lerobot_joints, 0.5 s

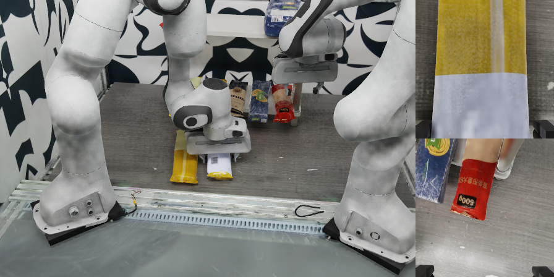R joints -28 -10 -3 -153 0 144 53, 381 -219 211, -1 0 -100, 23 -97 0, 77. L joints -12 27 10 -151 14 185 -28, 252 29 20, 11 -5 -99, 9 -99 6, 77. Camera -879 -59 826, 84 9 -54, 11 -99 0
{"right_j1.pos": -28.3, "right_j2.pos": -9.7, "right_j3.pos": -3.2, "right_j4.pos": -153.5, "right_j5.pos": -0.4, "right_j6.pos": 143.5, "right_j7.pos": 53.1, "right_grip.pos": 99, "left_j1.pos": -11.8, "left_j2.pos": 27.4, "left_j3.pos": 9.5, "left_j4.pos": -150.9, "left_j5.pos": 14.3, "left_j6.pos": 184.5, "left_j7.pos": -28.1, "left_grip.pos": 99}

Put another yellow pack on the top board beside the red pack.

{"right_j1.pos": -28.3, "right_j2.pos": -9.7, "right_j3.pos": -3.2, "right_j4.pos": -153.5, "right_j5.pos": -0.4, "right_j6.pos": 143.5, "right_j7.pos": 53.1, "right_grip.pos": 100, "left_j1.pos": -14.0, "left_j2.pos": 27.5, "left_j3.pos": 10.8, "left_j4.pos": -149.1, "left_j5.pos": 13.6, "left_j6.pos": 179.3, "left_j7.pos": -28.7, "left_grip.pos": 98}
